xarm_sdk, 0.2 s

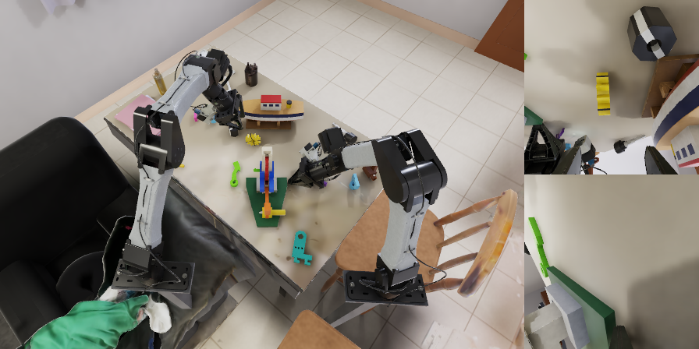R 314 -63 11, 0 75 -67, -4 -67 -74, 0. L 472 109 111, 5 -47 -88, 100 -3 7, 48. Camera -189 0 857, 53 3 -85, 5 -100 -1
right.set_servo_cartesian([313.7, -62.8, 11.2, -131.8, 1.7, -1.5])
right.set_gripper_position(0)
left.set_servo_cartesian([472.2, 108.7, 111.1, 175.7, 27.7, 86.3])
left.set_gripper_position(446)

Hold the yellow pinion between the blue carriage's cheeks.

left.set_servo_cartesian([464.3, 101.6, 94.3, 179.7, 29.6, 87.9])
left.set_gripper_position(440)
